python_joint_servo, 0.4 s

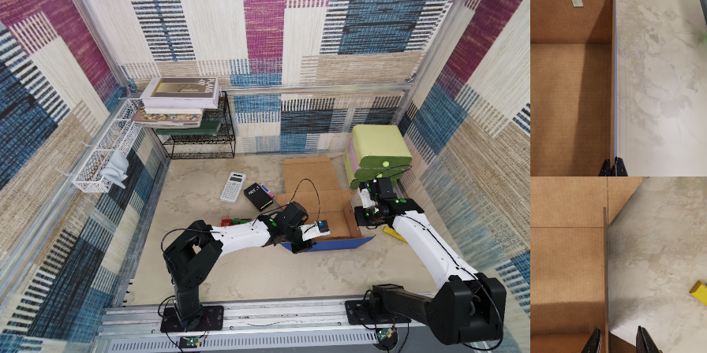R joints 3 69 54 -49 4 0, 282 -305 136, 40 -4 -91, 2 -100 6, 28. L joints -55 106 67 -11 22 25, 213 -117 91, 2 -71 -71, -100 -3 1, 2. Camera -109 46 883, 63 0 -78, -3 -100 -3
right.servo_j([0.053, 1.212, 0.937, -0.863, 0.063, 0.007])
right.gripper.move(0.028)
left.servo_j([-0.965, 1.846, 1.169, -0.189, 0.385, 0.432])
left.gripper.move(0.002)

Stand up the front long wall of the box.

right.servo_j([0.054, 1.203, 0.942, -0.825, 0.051, 0.022])
left.servo_j([-0.965, 1.846, 1.170, -0.191, 0.385, 0.432])
left.gripper.move(0.000)
